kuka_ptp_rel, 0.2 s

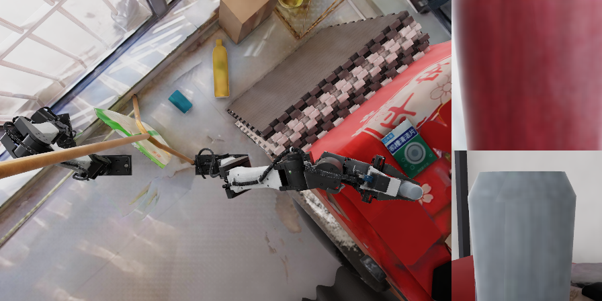R joints -74 97 146 -25 30 -12, 20 -610 117, -27 -90 35, -96 29 -1, 31. L joints 48 116 26 8 -11 -52, 128 423 -701, -5 23 -97, 98 20 0, 93. Camera 158 -199 852, -7 -3 -100, 0 -100 3

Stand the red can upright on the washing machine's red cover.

R: PTP_REL {A1 0.00, A2 0.08, A3 0.25, A4 -0.22, A5 -0.03, A6 0.07}
R: GRIP(0.0)
L: PTP_REL {A1 0.07, A2 0.16, A3 0.05, A4 0.06, A5 -0.11, A6 0.05}
L: GRIP(94.0)
